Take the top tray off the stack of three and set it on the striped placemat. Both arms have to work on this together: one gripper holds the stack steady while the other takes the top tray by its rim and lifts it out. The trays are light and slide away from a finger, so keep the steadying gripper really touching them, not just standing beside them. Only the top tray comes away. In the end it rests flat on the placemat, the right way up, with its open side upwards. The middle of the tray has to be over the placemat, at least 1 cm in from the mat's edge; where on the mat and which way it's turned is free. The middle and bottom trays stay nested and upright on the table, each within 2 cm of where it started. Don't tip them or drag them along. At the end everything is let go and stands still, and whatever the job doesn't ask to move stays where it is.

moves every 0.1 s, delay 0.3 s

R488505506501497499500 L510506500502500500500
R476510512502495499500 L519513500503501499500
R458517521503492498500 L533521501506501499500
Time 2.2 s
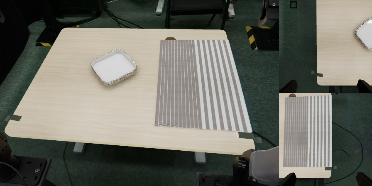C552 R573565345503589545599503489092 L400566365506587548599499490092

R449517527506491497500 L540521503511499499500
R442518534510491496500 L546522506515498499500
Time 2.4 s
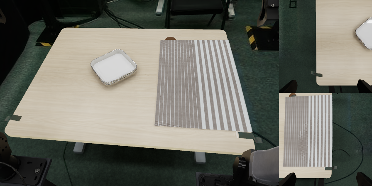C552 R570568347500590543600503493092 L403569365507588546599498488092

R440518538512491495500 L547523510517496498500
R439519543513492496500 L547524515519494497500
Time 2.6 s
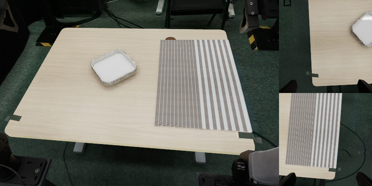C552 R560573350497591541600503502092 L410575363509588546599498484092

R438521547513492496500 L547524518520493496500
R438527550511492496500 L548524519520492495500
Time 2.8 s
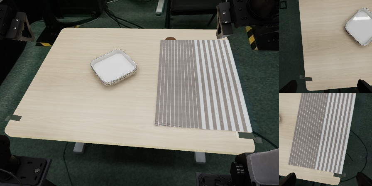C552 R549578354495590542599500511092 L419582361511587549598499480092

R436530550511491497500 L548522521521492494500
R436530550512491497500 L549522522521492493500
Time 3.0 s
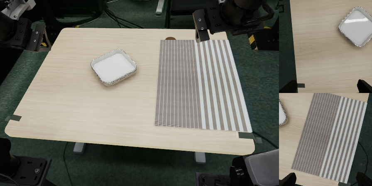C552 R538582359493589546598498520092 L428590361511584552598500478092

R435530550512490498500 L549525523521492493500
R434532549512489498500 L549530523520493493500
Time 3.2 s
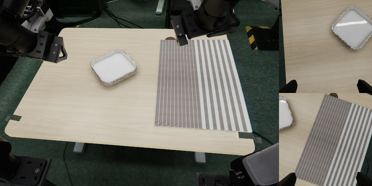C552 R527589365491588546596495527092 L436596360512581557597501477092

R434534549512488498500 L548531523520493492500
R438531548513487498500 L544529525520494491500
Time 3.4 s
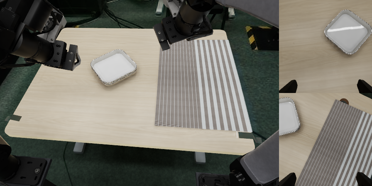C552 R516596371490587548594492534092 L444603361513577562597502477092

R441525549514487499500 L542527526519494491500
R451519545514488500500 L533521525518495491500
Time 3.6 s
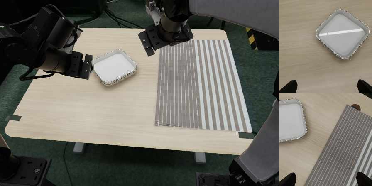C552 R506606376488587547591491540092 L452612362513574566597503477092

R459516540514490501500 L527516523517496491500
R472511531512492501500 L518508520515496491500
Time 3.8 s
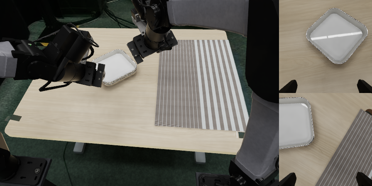C552 R498614381486587547588488547092 L458620364514570570597504477092

R479507526511493501500 L513504518513496492500
R484498520509495501500 L509497514510497493500
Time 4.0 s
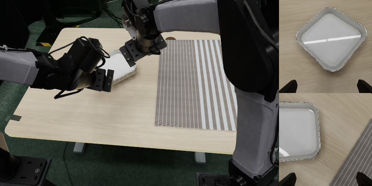C552 R492620386484585549585486551092 L462626366515566573597504477092

R487494515507497501500 L505493509508497495500
R490494511505498501500 L502492506506498497500
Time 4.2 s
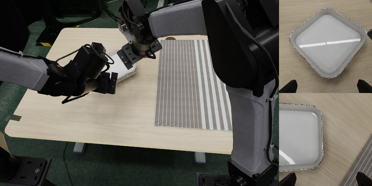C552 R490623389483584551583484553092 L464628368516563576598502478092

R491494509505498501500 L500494505505498499500
R491494509504498501500 L499496503504498500500
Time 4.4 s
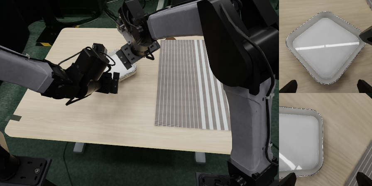C552 R489623390482583553583483554092 L465628369517560578598500479092

R492495509504499501500 L498497503503498500500
R493496507503499501500 L498499502
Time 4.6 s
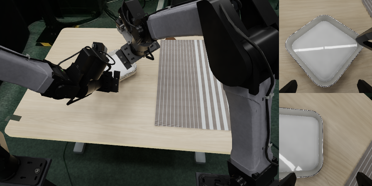C552 R489623391482583553582483554092 L466628370518559579598499479092

R494496505
R497496503
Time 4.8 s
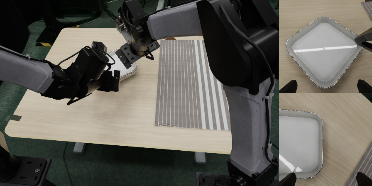C552 R489623391482582554582483554092 L465627370517558580598499480092

R499497502
hold
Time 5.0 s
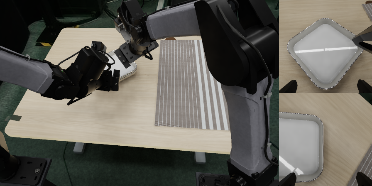C552 R488622392481581555582482555092 L465627371517557581598499480092

hold
hold
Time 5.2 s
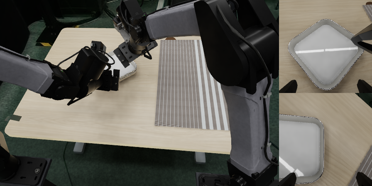C552 R487622393480580556582482555092 L465627371517556581598499481092

hold
R495508510500500499478 L501509502
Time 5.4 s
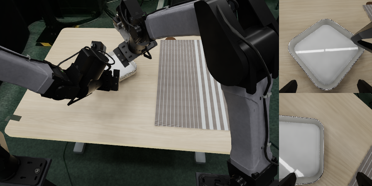C552 R487622393480580556582482555092 L465627371517557581598499481092

R489516521500500499478 L501517505
R486526525500500499460 L501524507
R488533523499500499460 L501524508
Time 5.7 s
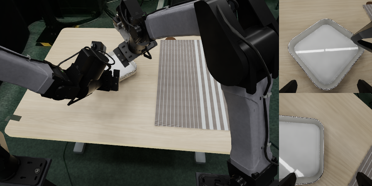C552 R486622393480580556582482555082 L465627371517557581598499481092

R494532514500500499473 L504517509502500498500
R496526510501500500492 L504512511502500497500
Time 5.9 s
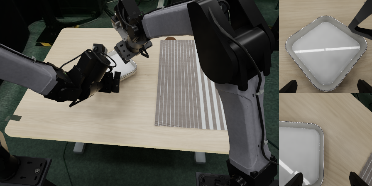C552 R483625398480580556582482555056 L465632371515558580598501481092

R499517506 L504505512502500497500
R500512504 L502501512502500498500
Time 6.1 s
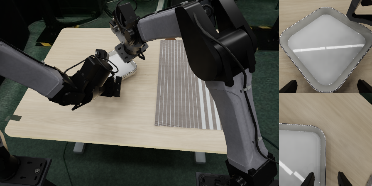C552 R482632401481581555581482555031 L465637371515559580598501481092

R502509501 L503497510
R503508499 L503496508
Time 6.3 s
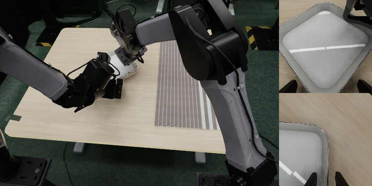C552 R481635402481581556581481555030 L466639372515558580598501481092

R504509498 L503496507
R505510497 L503496506
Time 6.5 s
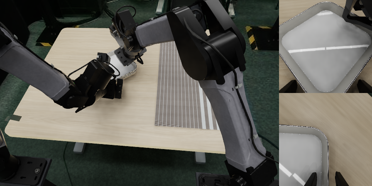C552 R481635403480580557581481555030 L466640373515558580598500481092

R505510496 L502496506
R505511496 L502497506
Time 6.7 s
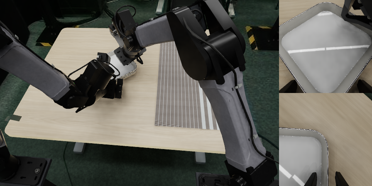C552 R480634403479579558581481555030 L466639373515557581598500481092

R505510496 L503497505
R505510496498500498500 L504497504
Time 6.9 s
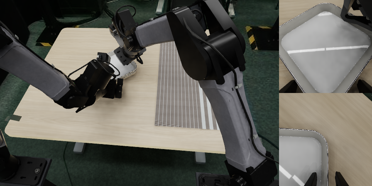C552 R480634403479579558581481555030 L466639373515557581598500481092

R505508496 L505497503
R503504498 L505497502
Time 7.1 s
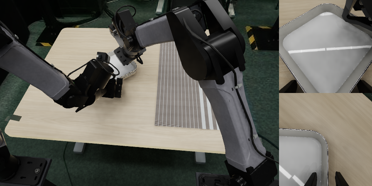C552 R481635403480579558581481555030 L465639374515557581598501482092

L503499501
hold
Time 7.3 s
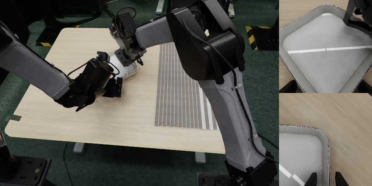C552 R481637402480580557581481555030 L466639374515557581598500481092

hold
hold
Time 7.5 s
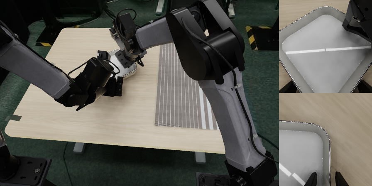C552 R481637402480580556581481555030 L466639375516556581598500481092

R501499501500500500491
R502499501500500500491 L501500501
R502499501500500500475
R501499501500500500479 L500501502
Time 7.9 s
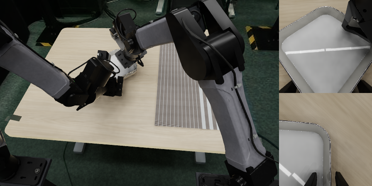C552 R481637402481580556581481555025 L466639375516556581598500481092

R499496499499500501492
R499492497499499501492
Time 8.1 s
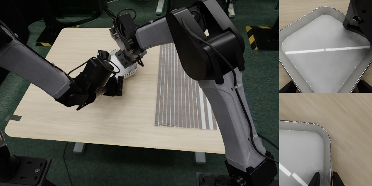C552 R482637402482580557581479555009 L466638375516557581598499481092

R498487496499499501492 L501500501
R498483495 L501500502
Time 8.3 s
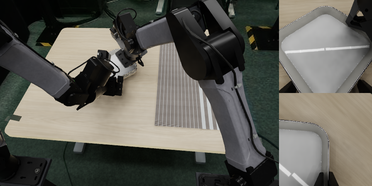C552 R482637403481580557581480555009 L466638375516557581598499481092

R497479495 L501500502
R497475495 L501500502
R497472495497500503492
R496470494495499506492 L500500501
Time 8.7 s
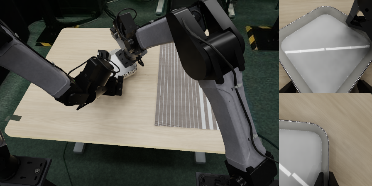C552 R482637403482580557581480554009 L466638375516557581598500481092

R495468493492499512492
R494468493489499517492 L500500501
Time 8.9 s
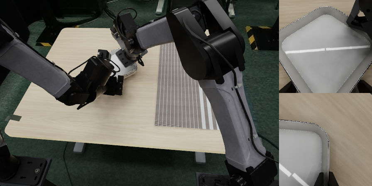C552 R482637403482580557581480554009 L466638376516556581598500481092

R491466491485498523493
R491465491483498527493 L501500501
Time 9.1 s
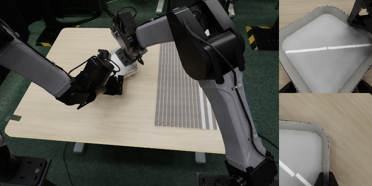C552 R482636403482581556582481554008 L466639376516556581598500481092

R492464492483498529494
R493464493483498530495 L500500501
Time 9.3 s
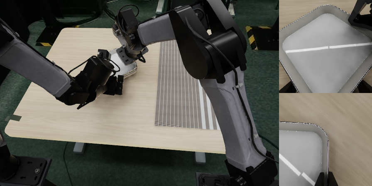C552 R482635403476582551583491554007 L466638376516556581598500481092

R493464494485498527496
R493464495487498523496 L499501501
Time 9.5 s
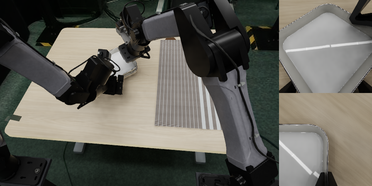C552 R483635403467583545584505554005 L467638376516556581598500481092

R493467495491498517497
R492470496495498513498
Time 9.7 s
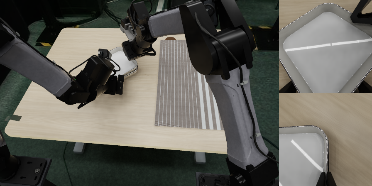C552 R483633403457581539583519552003 L467638376516557581598499481092

R491472497497498510498
R492472498498498508498
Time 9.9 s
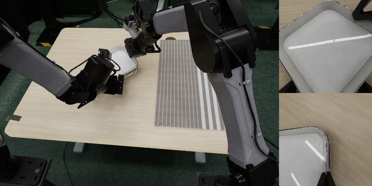C552 R483632402452580535582526551002 L467638376517557581598499480092

R494473499499499507498
R494473499499499507498
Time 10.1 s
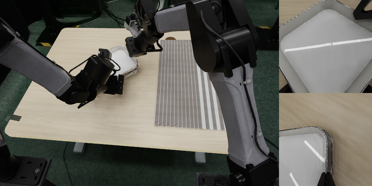C552 R483632402450580534581529551002 L467638376517557581598499480092

R495476500500499506498
R497478501501500505498
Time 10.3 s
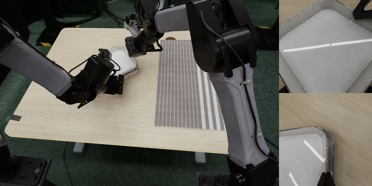C552 R482631401449579533580530551002 L467639376517557581598499480092

R499481502502500503498
R500485502502500502499
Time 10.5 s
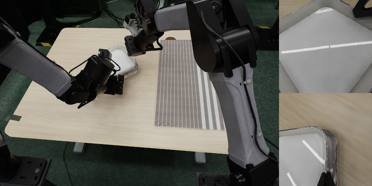C552 R481630401447579531579533551002 L467639376517557580598499480092

R500489502
R500495502
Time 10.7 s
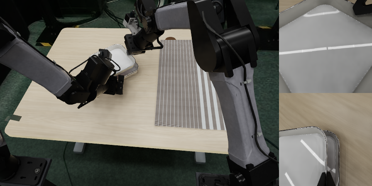C552 R481628401445578531579535551002 L467639376517557580598499480092

hold
R501502500
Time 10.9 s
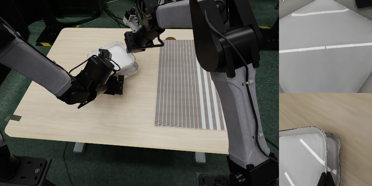C552 R481625401444577532578535552002 L467639376517557580598499480092

R500502500
R500502500
